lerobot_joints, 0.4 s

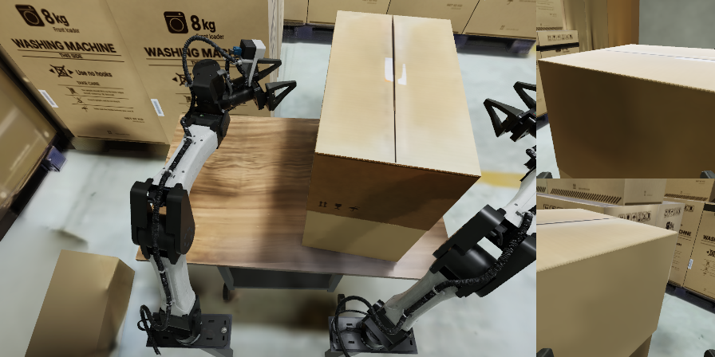R joints -51 108 100 17 -81 4, 414 -474 419, 86 50 3, 50 -86 9, 82. L joints -11 110 98 23 55 -9, 497 -4 412, 40 -91 11, -92 -40 0, 81. Camera -117 5 891, 55 3 -83, 3 -100 -2
{"right_j1.pos": -50.5, "right_j2.pos": 107.5, "right_j3.pos": 99.8, "right_j4.pos": 17.4, "right_j5.pos": -80.8, "right_j6.pos": 4.3, "right_grip.pos": 88, "left_j1.pos": -10.6, "left_j2.pos": 110.4, "left_j3.pos": 98.3, "left_j4.pos": 23.1, "left_j5.pos": 55.2, "left_j6.pos": -8.9, "left_grip.pos": 87}

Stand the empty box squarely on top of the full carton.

{"right_j1.pos": -51.6, "right_j2.pos": 110.1, "right_j3.pos": 101.3, "right_j4.pos": 20.6, "right_j5.pos": -82.2, "right_j6.pos": 7.7, "right_grip.pos": 100, "left_j1.pos": -9.2, "left_j2.pos": 110.4, "left_j3.pos": 97.6, "left_j4.pos": 25.2, "left_j5.pos": 57.0, "left_j6.pos": -10.3, "left_grip.pos": 100}
